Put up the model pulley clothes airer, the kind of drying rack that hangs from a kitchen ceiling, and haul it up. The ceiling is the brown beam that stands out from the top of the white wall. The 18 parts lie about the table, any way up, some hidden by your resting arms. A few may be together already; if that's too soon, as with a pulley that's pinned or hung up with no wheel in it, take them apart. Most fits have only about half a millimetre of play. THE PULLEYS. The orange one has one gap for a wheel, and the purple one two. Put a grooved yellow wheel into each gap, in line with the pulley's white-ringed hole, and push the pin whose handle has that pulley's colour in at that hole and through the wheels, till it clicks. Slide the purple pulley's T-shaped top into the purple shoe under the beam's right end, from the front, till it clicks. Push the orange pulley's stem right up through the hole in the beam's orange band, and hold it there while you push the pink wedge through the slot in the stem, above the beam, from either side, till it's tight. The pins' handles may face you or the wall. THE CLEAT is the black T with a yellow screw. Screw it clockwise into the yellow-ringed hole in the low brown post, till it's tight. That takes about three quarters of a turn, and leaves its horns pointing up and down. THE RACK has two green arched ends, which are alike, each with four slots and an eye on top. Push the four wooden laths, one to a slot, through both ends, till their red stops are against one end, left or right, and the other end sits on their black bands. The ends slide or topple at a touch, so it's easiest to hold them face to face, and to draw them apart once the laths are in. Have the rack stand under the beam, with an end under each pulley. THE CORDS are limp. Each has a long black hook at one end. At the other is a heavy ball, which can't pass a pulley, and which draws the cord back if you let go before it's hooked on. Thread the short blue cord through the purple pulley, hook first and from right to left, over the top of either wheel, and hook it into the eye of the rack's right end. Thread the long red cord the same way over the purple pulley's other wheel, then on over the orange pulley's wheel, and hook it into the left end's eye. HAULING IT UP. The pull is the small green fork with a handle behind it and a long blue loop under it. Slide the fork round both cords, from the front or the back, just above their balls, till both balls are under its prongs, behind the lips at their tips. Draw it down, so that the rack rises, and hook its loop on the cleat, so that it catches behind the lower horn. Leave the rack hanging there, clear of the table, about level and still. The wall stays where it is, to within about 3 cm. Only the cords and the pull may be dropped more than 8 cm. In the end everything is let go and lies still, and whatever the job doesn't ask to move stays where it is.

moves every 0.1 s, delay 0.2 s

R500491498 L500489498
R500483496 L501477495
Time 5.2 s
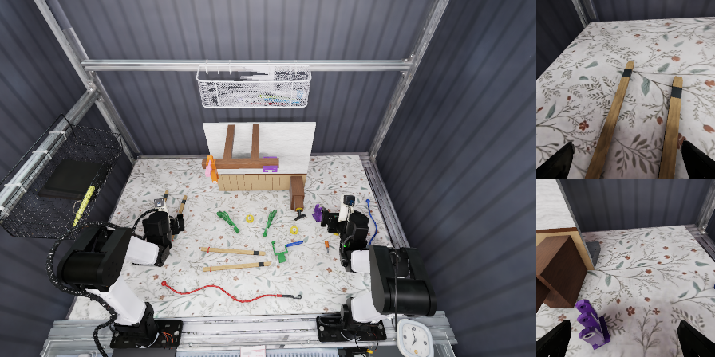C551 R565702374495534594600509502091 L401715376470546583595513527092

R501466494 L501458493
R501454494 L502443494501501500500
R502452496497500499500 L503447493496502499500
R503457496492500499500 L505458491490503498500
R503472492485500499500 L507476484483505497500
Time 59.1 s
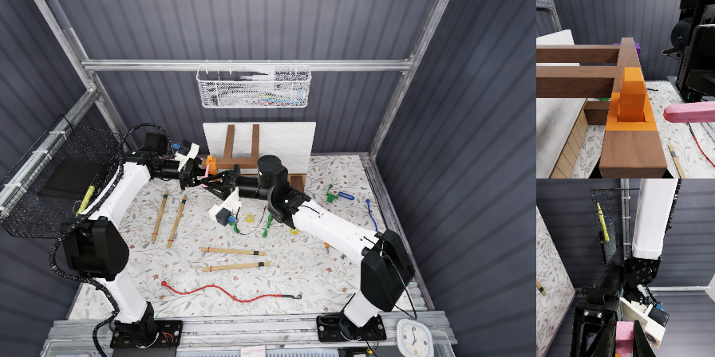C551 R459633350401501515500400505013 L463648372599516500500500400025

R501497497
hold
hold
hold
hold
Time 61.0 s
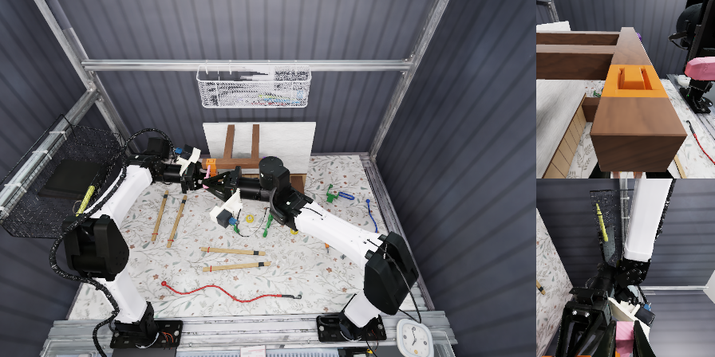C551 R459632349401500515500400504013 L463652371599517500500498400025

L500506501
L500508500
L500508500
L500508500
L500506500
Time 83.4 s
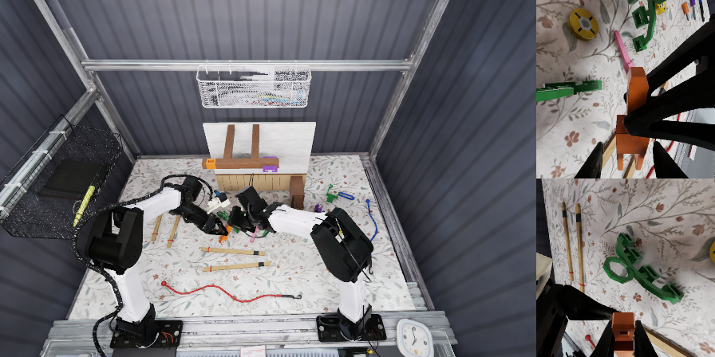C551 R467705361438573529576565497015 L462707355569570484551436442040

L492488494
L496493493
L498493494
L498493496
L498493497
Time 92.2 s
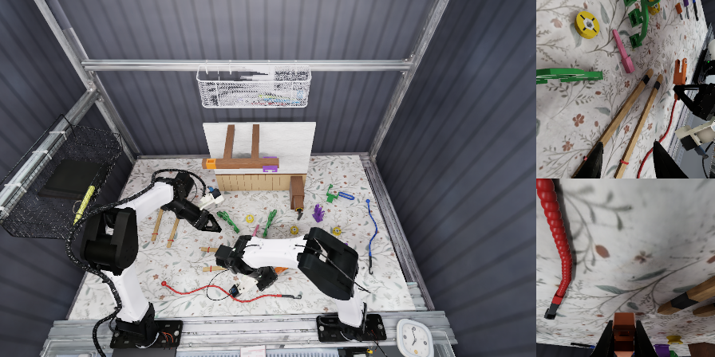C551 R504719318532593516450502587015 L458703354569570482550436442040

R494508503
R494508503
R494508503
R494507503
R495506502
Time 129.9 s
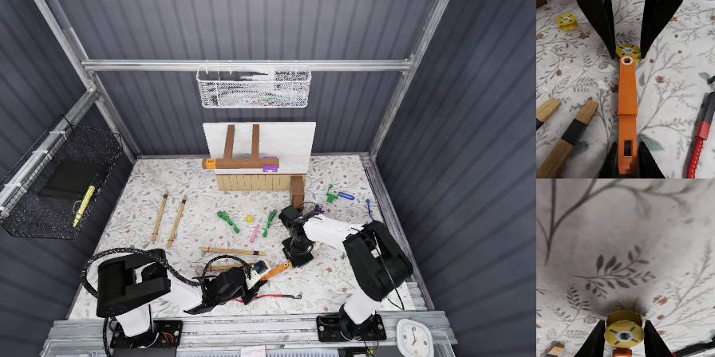C551 R522724330486599492551500414032 L499724318571558540549500413016

R497501500
R497501500
R498501500
hold
hold
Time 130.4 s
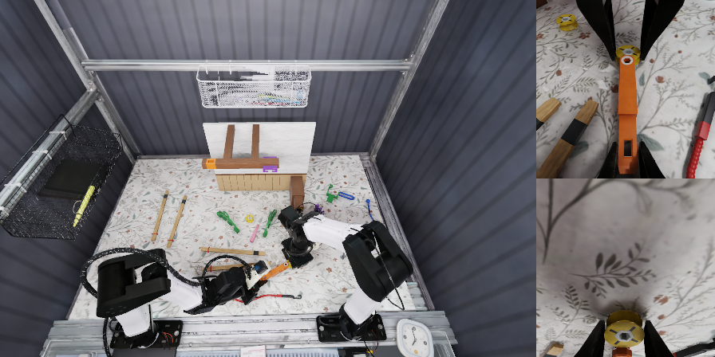C551 R521724330486599492551500414032 L499724318571558540549500413016

hold
R501500500500500498490
R502499500501500495490
R503498500502500493490
R504498501503501491490
R504498502504501491490
R504497502504501491490
R504497502504501491490
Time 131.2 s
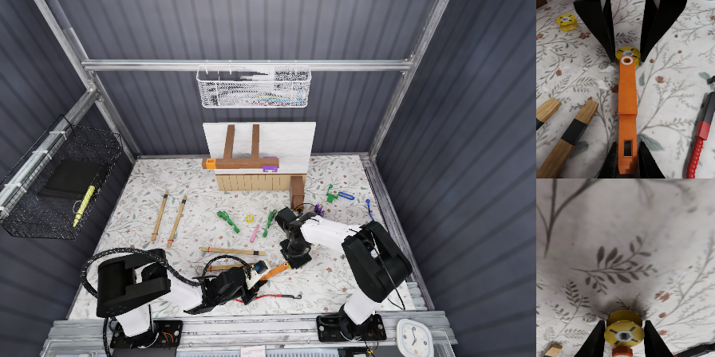C551 R521724330490599495551500414032 L499724318571558540549500413016

R504497502504501491490
R504497502504501490490
R505497502504501490490
R505497503504502492490
R506497504503502494490
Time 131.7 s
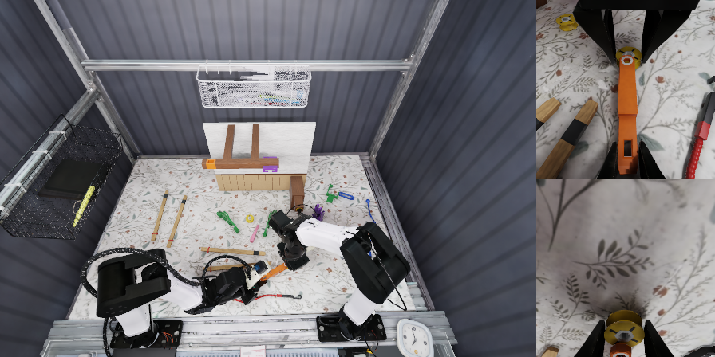C551 R520723329497600499551500414032 L499724318571558540549500413016

R504497503501501496490
R502498502501501497490
R501498501501501497490
R499498501501500497490
R499498500
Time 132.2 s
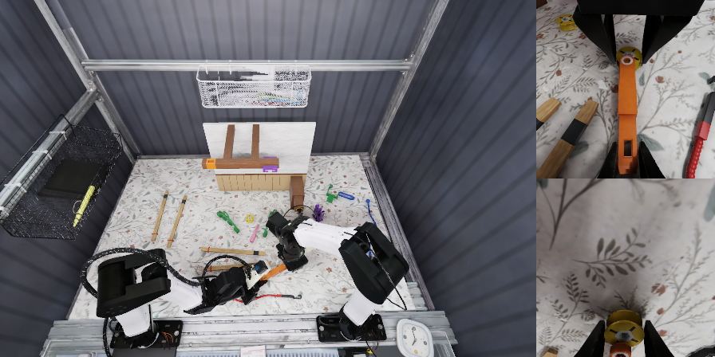C551 R520723329500600500550500413032 L499724318571558540549500413016

R497498499
R496498499
R495498498
R496498499
R497498499
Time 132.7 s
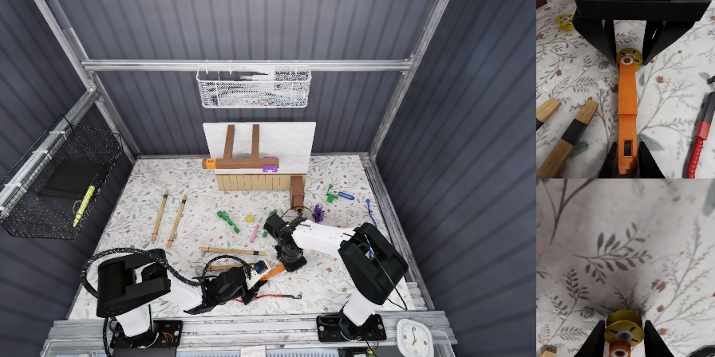C551 R519723328502600502551501414032 L499724318571558540549500413016

R496498499
R496498499
R496498499
R497498499
R498498499
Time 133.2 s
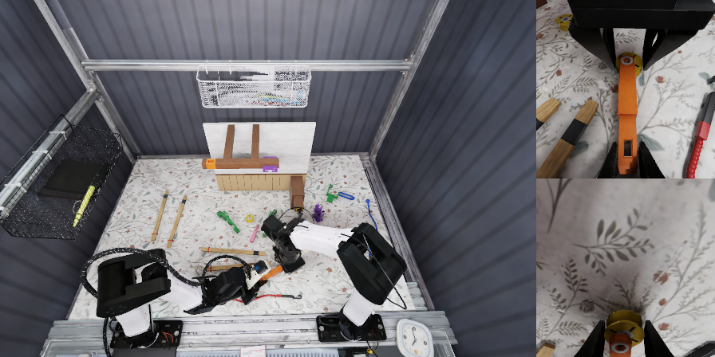C551 R518723327501600502551501414032 L499724318571558540549500413016

hold
hold
R500498501
R500498501
hold
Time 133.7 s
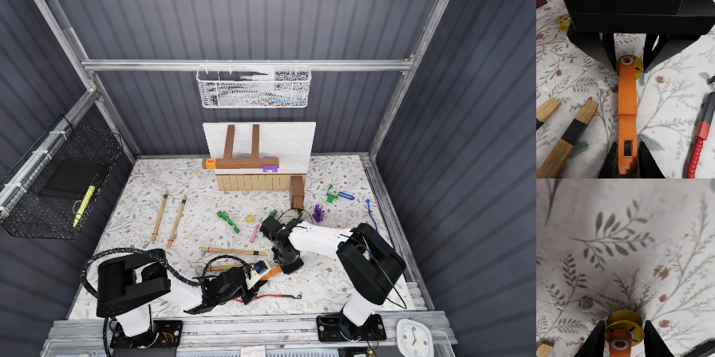C551 R517723327502600501550500414032 L499724318571558540549500413016

hold
hold
hold
hold
hold
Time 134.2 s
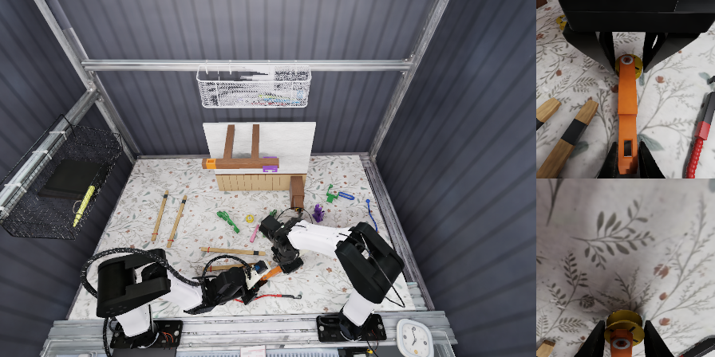C551 R517723327502600501550499414032 L499724318571558540549500413016

R501500501500500499517
R501500500500500499517
R501500500500500499516
hold
hold
hold
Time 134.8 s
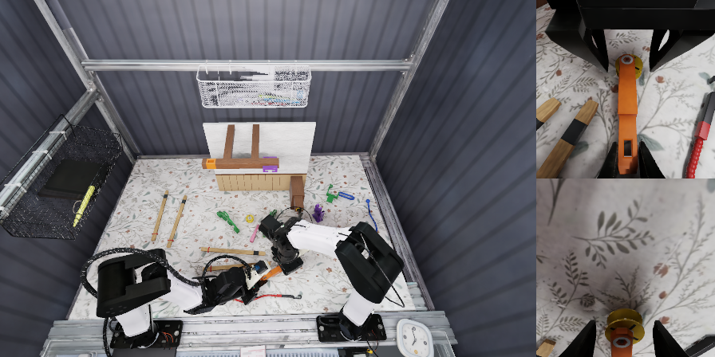C551 R517723327503600500550499414048 L499724318571558540549500413016

hold
R501500501
R500496500
R500492500
R499484500
R499477501
R499466500
R500457499
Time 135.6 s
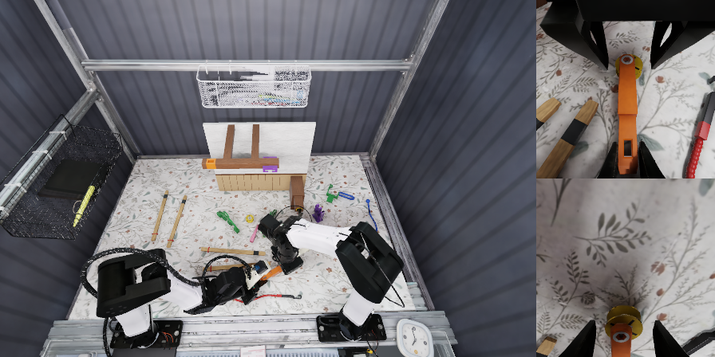C551 R517720327504600500550498414048 L499724318571558540549500413016

R509455504506490503485
R518458509510480504485
R527473513514471503492
R531487517516465501500
R531500517517462500500
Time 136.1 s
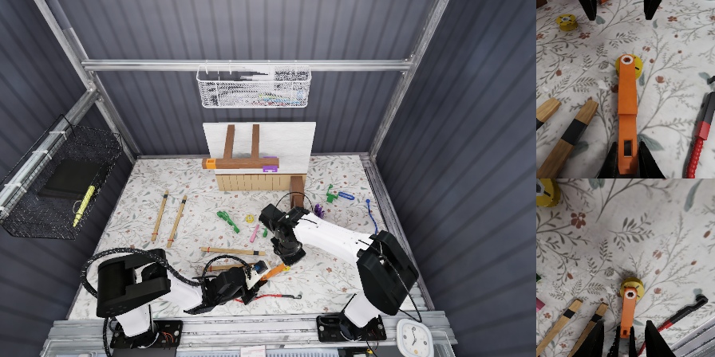C551 R518705330498600509560508421034 L499724318571558540549500413016

R525502521518460501500
R519499525520460504500
R514497527521459505500
R511497526521459506500
R508496525521459507500
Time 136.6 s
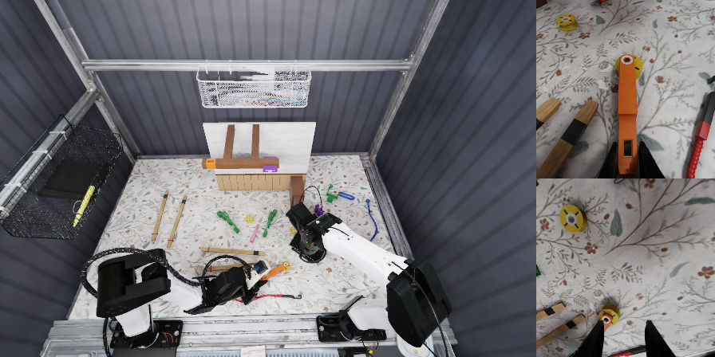C551 R533707334494597522586517452034 L499724318571558540549500413016

R507495525521459507500
R506494525522459507500
R505493525522459507500
R504492524523459507500
R504491523524459507500
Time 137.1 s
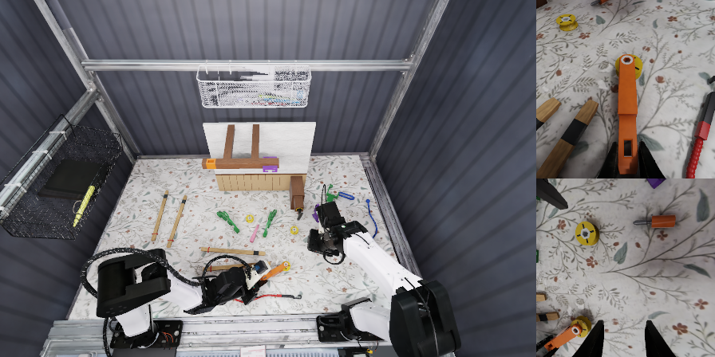C551 R543709340479593531597524492034 L499724318571558540549500413016

R504493522523459507500
R504495521523460507500
R504494520523460507500
R504490522524460507500
R505486524526461507500
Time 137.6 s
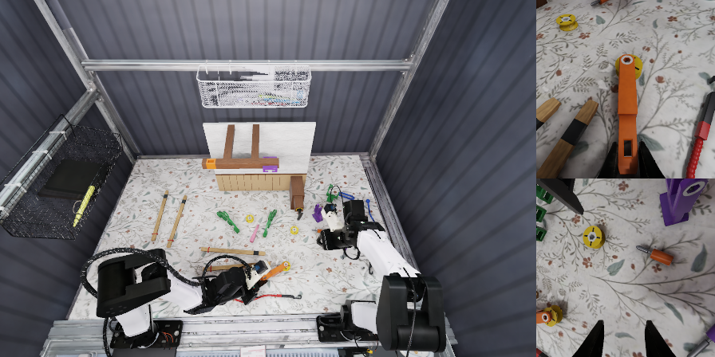C551 R551711345461587532590529532034 L499724318571558540549500413016

R506484524526462507500
R506486519524463508500
R506488516523464508500
R506489513522465508500
R506489511521465508500
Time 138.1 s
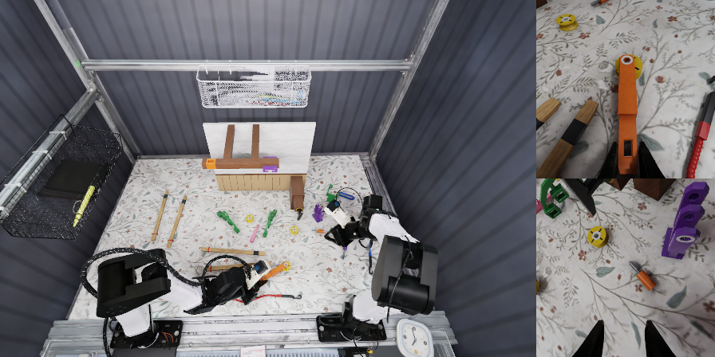C551 R557711352447579529572524566034 L499724318571558540549500413016

R506489510520466508500
R505492509519466509500
R504495508518467510500
R492506504516472511500
R481514502513478511500
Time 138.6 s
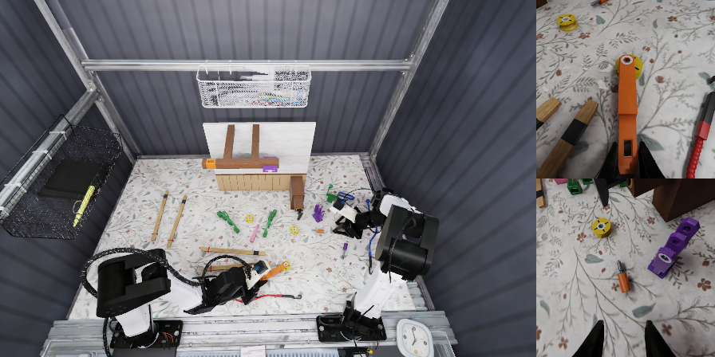C551 R565712359435574519539511592034 L499724318571558540549500413016

R475515498509487510500
R475513500506493509500
R481505502505498508500
R487501502504500507500
R492497502504501507500
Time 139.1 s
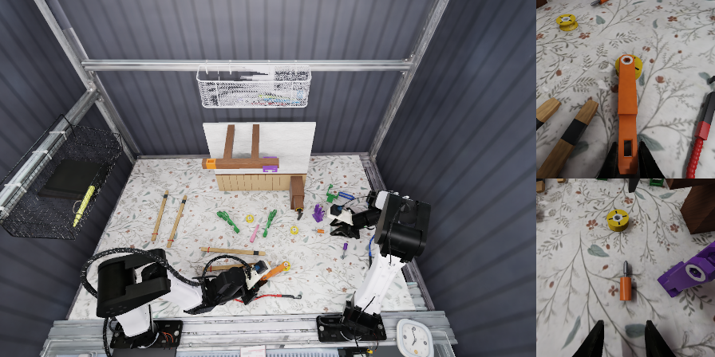C551 R561719360429569509516504599034 L499724318571558540549500413016

R492496501503501507500
R492496499502501508500
R491496499502501508500
R492496499501501507500
R495496500501501505500
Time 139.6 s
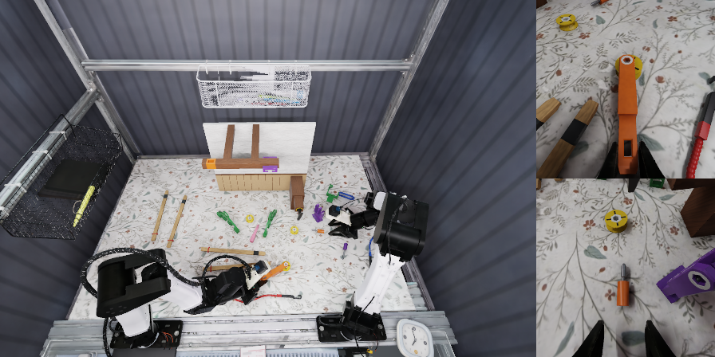C551 R560720361428568510516502599034 L499724318571558540549500413016

R498497501501501503500
hold
hold
hold
hold
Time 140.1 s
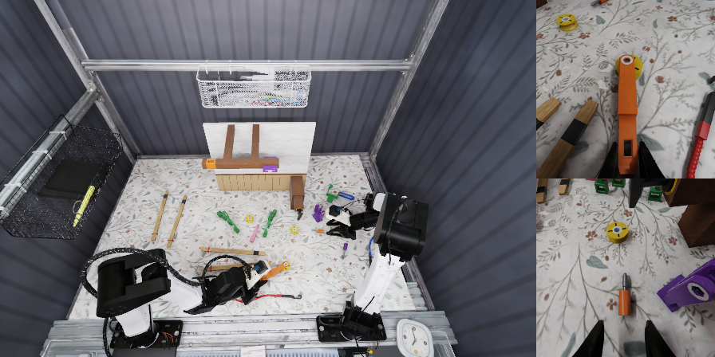C551 R558719361424564512517501599034 L499724318571558540549500413016

hold
R498503500
R495506500
R492509501
R491509502
R491508503
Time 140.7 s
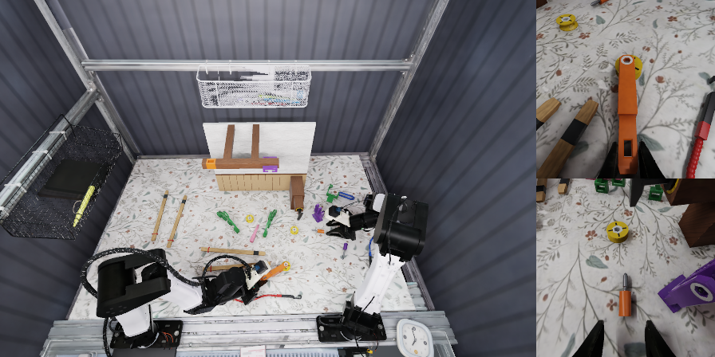C551 R558720361424564512516501599034 L499724318571558540549500413016

R493507504
R493506504
R493506504
R493505503
R493504503
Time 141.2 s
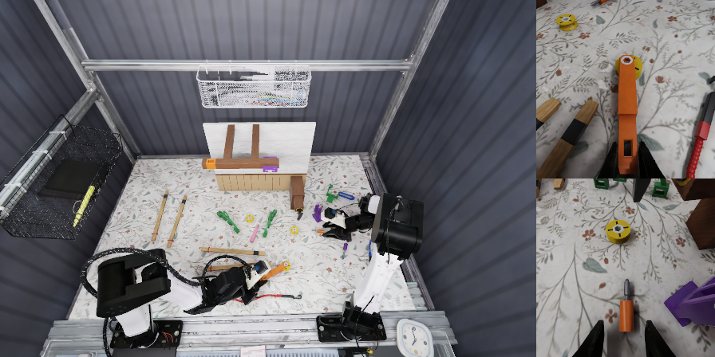C551 R555723361425565512516500599034 L499724318571558540549500413016

R495503503
R497502503
R499500503
R499500502
hold
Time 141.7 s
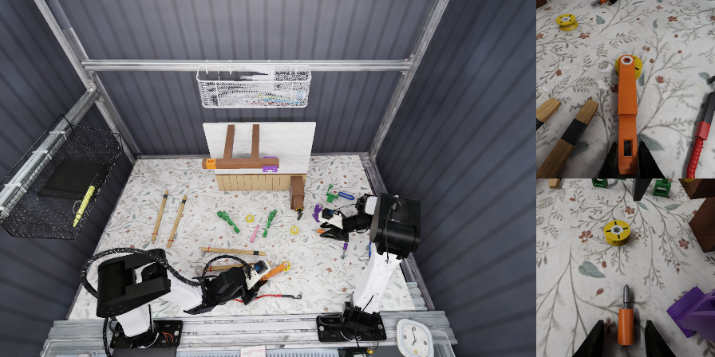C551 R553724361425565512516500599034 L499724318571558540549500413016

hold
hold
hold
hold
hold
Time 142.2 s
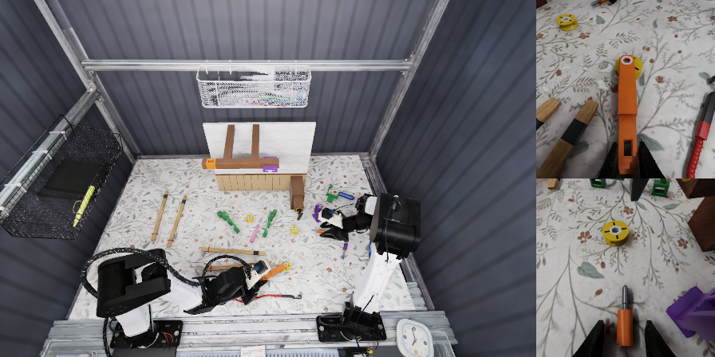C551 R553724361425565512517501599034 L499724318571558540549500413016

hold
hold
R500500501501499500467 L500500500500500500490
R500500501501499500467
R501500501501499500487
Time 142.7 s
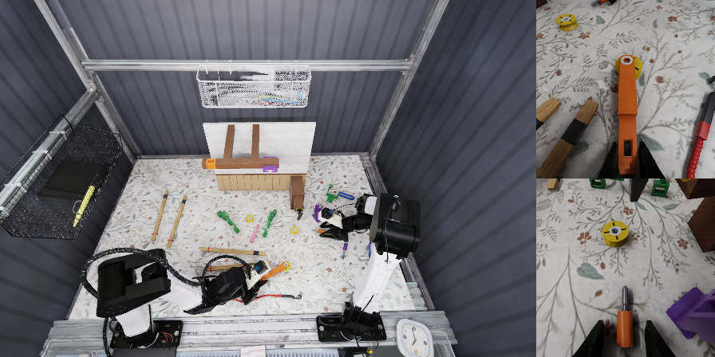C551 R553724362424564512517501599024 L499724318571558540549500413016

R501500501501499499488
R501500501501499499488
hold
R501486501
R501473500
R496459493493505496490
R490448485485511493490
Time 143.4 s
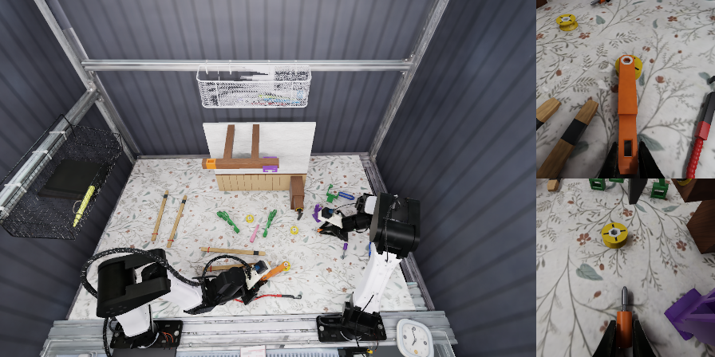C551 R553723362424564512516501599013 L499724318571558540549500413015

R486452477479517490490
R486465472474523488490
R489482467469527487490
R491493464467530486490
R492495466466531484490
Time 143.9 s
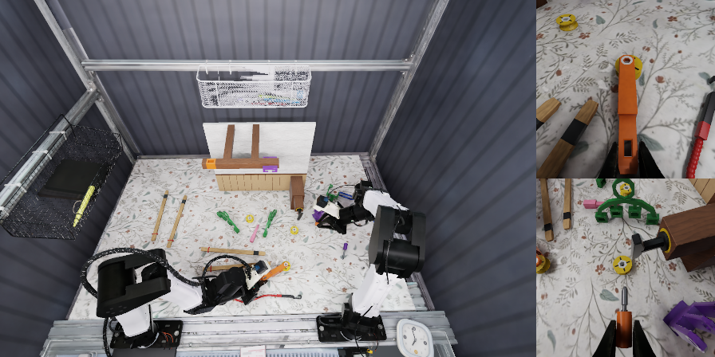C551 R547707359431571512529512595013 L499724318571558540549500413015

R492494467467532483490
R492492468468533483490
R493492468468533482490
R494491468469533482490
R494488470469533482490
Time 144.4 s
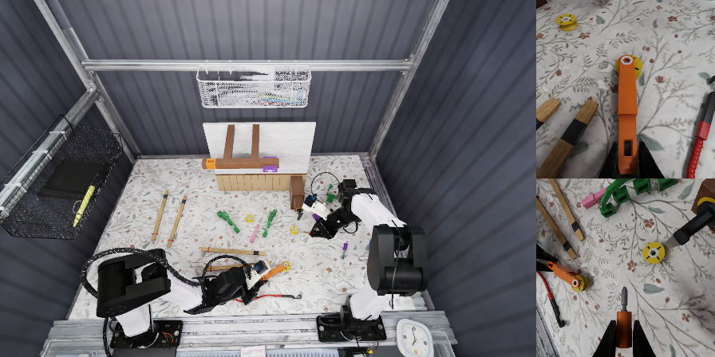C551 R540704347445584501559538571013 L499724318571558540549500413015

R494485472471533481490
R494483472472533481490
R493484471472532481490
R493485470471532481490
R493486470471532481490
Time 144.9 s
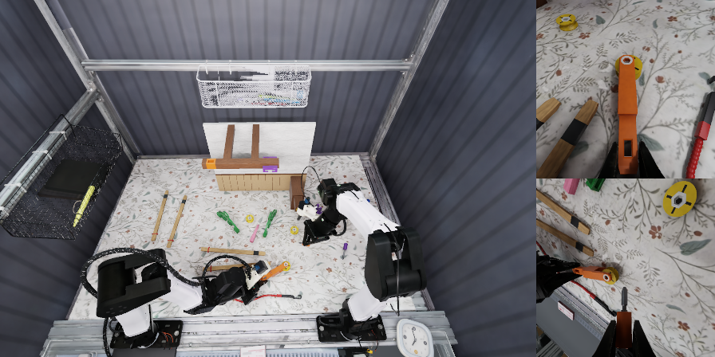C551 R532699335460590481586544526013 L499724318571558540549500413015

R492488469470531481490
R492488468469531481490
R490487468469531482490
R486487472469531483490
R483488475469531483490
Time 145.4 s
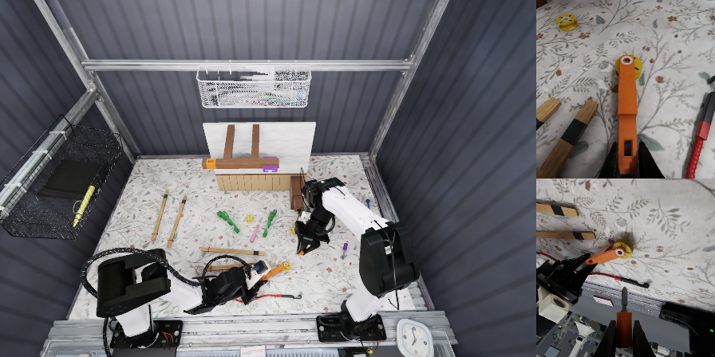C551 R526696326467587463595530486013 L499724318571558540549500413015

R479501497475525485490
R477514516481520488490
R483527520488513492490
R491535514494508495490
R497531505499504498490
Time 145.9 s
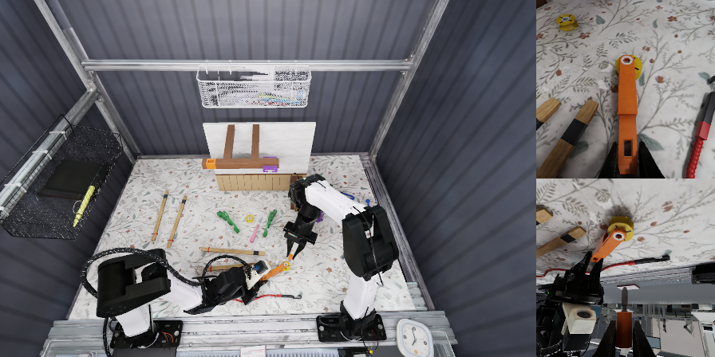C551 R518698325468578446589504454013 L499724318571558540549500413015

R499527501
R500518499
R501510500
R501504499
R502502497
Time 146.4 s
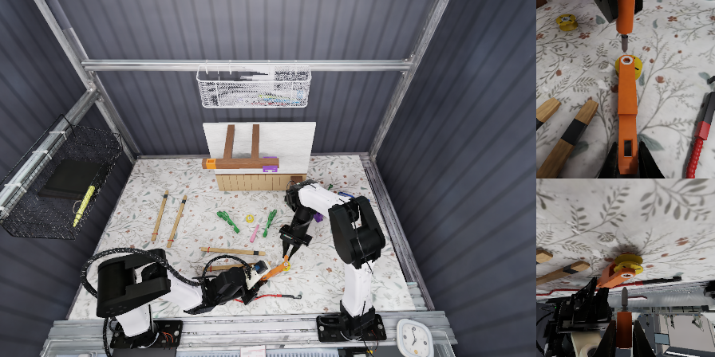C551 R516708328468577445587501450013 L499724318571558540549500413015

R502502496
R503502496
R502501496
R502500497
hold
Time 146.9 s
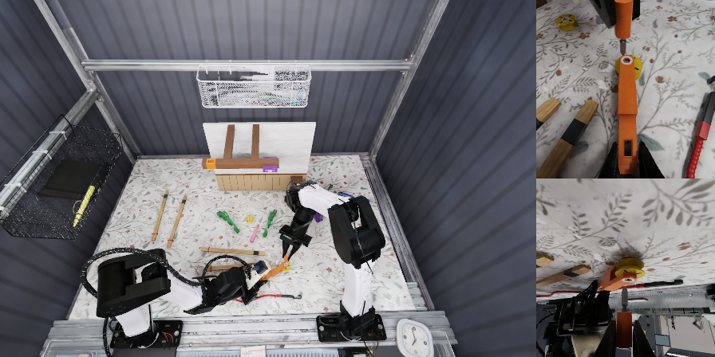C551 R516709328468577445587501450013 L499724318571558540549500413015

hold
hold
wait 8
R501500501
R501502500501499501490
R501503500
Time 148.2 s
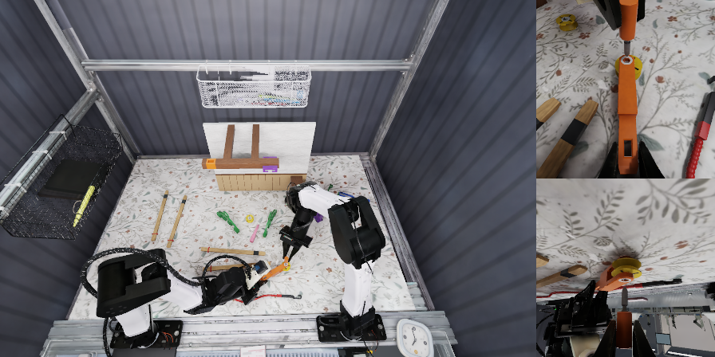C551 R517709327468577445586500450013 L499724318571558540549500413015

R501504500
R500504502
R500504502
R500503502
R500503501
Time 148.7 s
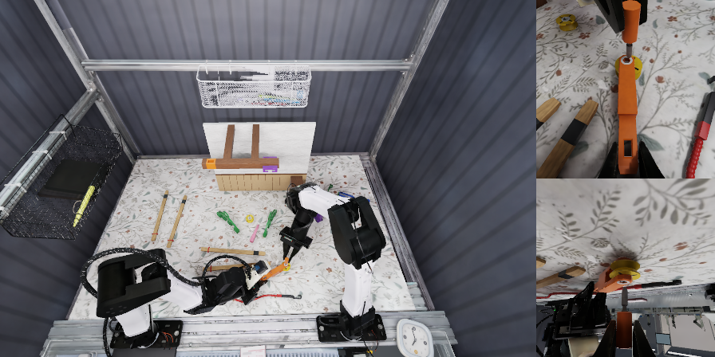C551 R517710327468577445586500450013 L499724318571558540549500413015

R500503501
R500502500
R500502500
R500502500
R501503500
R501503501
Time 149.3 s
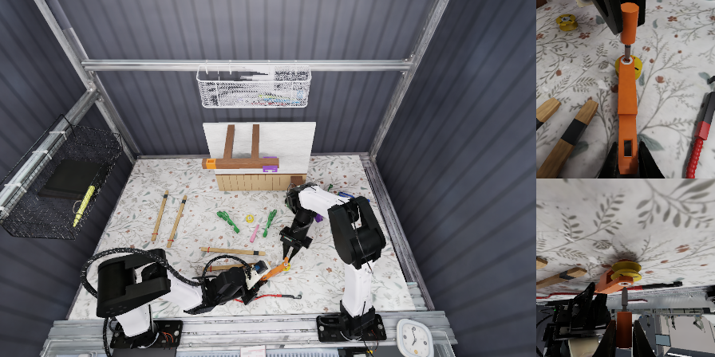C551 R517710327468577445587501450013 L499724318571558540549500413015

R500504500
R500504500
R500504500
R500505500
R501505500
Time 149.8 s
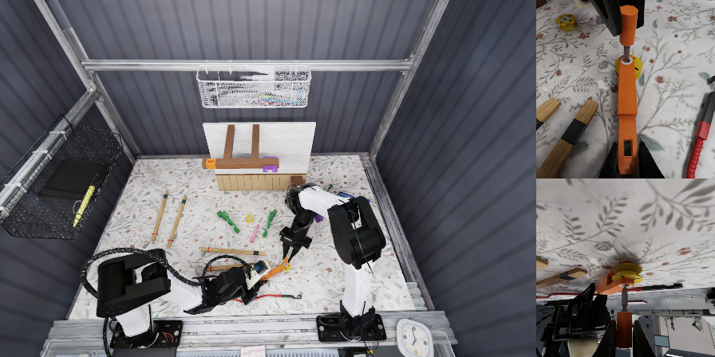C551 R517710327467578446587502451013 L499724318571558540549500413015

R501506499
R501506499
R500506499
R500505500
R500505500
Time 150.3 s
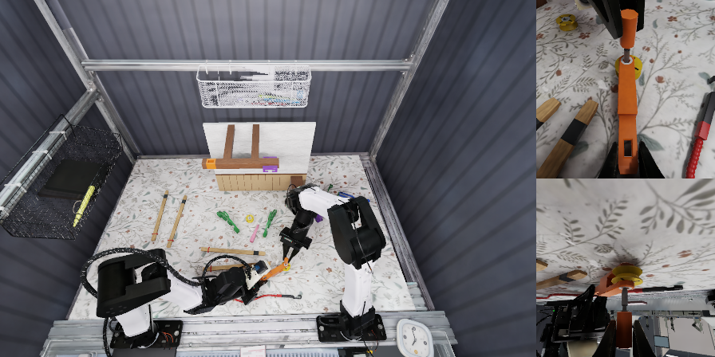C551 R517711327467578446587502451013 L499724318571558540549500413015

R501505500
R501504499
R501504499
R500504499
R500503499
hold
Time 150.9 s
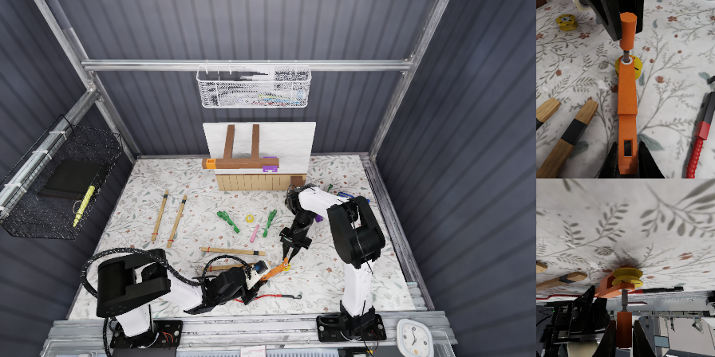C551 R517712327468578446587502451013 L499724318571558540549500413015

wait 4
R500501500
R500503500
R500505500
R499506500
R499506500
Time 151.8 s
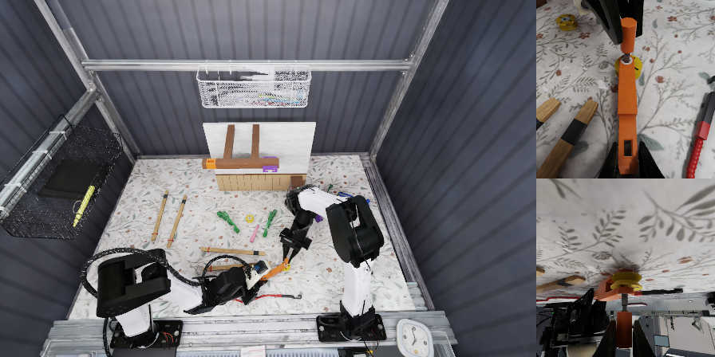C551 R517713327468577445587501451013 L499724318571558540549500413015

R500506500
R500506500
R500506500
R500506500
R500506500
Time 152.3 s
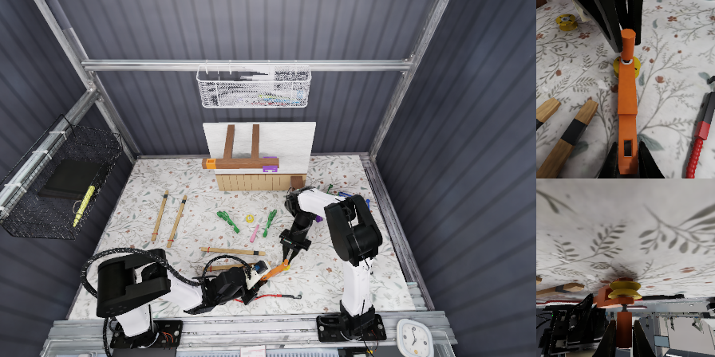C551 R517715327468577445587501451013 L499724318571558540549500413015

R500504500
hold
hold
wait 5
R500501500500500500517 L499500500500500500516
R500501500500500500517 L500500500500500500516
